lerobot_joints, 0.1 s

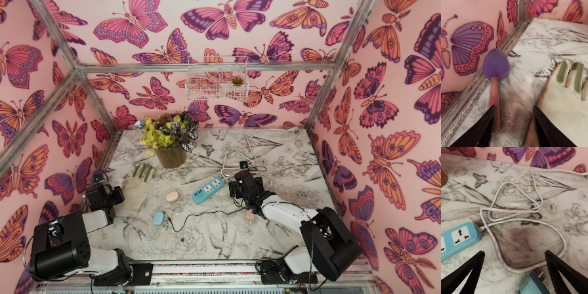R joints 33 81 37 -1 22 15, 333 -161 86, 75 4 -66, 12 -99 7, 95. L joints 22 82 20 26 -3 0, 317 440 45, 73 35 -58, 41 -91 -2, 59. Camera -120 -58 888, 63 0 -77, -1 -100 -1
{"right_j1.pos": 33.1, "right_j2.pos": 80.8, "right_j3.pos": 37.0, "right_j4.pos": -1.5, "right_j5.pos": 22.3, "right_j6.pos": 14.6, "right_grip.pos": 100, "left_j1.pos": 21.7, "left_j2.pos": 82.3, "left_j3.pos": 19.7, "left_j4.pos": 26.2, "left_j5.pos": -3.5, "left_j6.pos": 0.5, "left_grip.pos": 63}

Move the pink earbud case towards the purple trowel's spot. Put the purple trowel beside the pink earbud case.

{"right_j1.pos": 37.9, "right_j2.pos": 83.7, "right_j3.pos": 43.0, "right_j4.pos": -9.8, "right_j5.pos": 24.6, "right_j6.pos": 18.7, "right_grip.pos": 100, "left_j1.pos": 26.4, "left_j2.pos": 82.0, "left_j3.pos": 23.2, "left_j4.pos": 20.6, "left_j5.pos": -1.7, "left_j6.pos": 0.3, "left_grip.pos": 53}
